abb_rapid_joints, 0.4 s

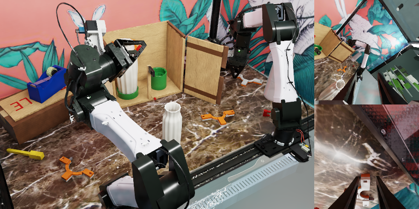R joints -18 124 94 -59 1 -48, 386 -439 17, 0 -1 -100, 49 -87 1, 40. L joints 7 43 42 34 82 -81, 176 152 399, 23 -97 7, -65 -10 75, 49. Camera -474 480 797, 67 -40 -62, -51 -86 0
T_ROB_R: MoveAbsJ [-18.3,124.2,94.1,-59.1,1.0,-47.9], vmax, fine, tool0;
T_ROB_R: g_MoveTo 40.0;
T_ROB_L: MoveAbsJ [7.3,43.3,41.8,33.6,82.4,-80.6], vmax, fine, tool0;
T_ROB_L: g_MoveTo 48.9;

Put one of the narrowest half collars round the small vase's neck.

T_ROB_R: MoveAbsJ [-18.3,124.2,93.8,-59.2,1.0,-47.9], vmax, fine, tool0;
T_ROB_R: g_MoveTo 40.9;
T_ROB_L: g_MoveTo 47.9;
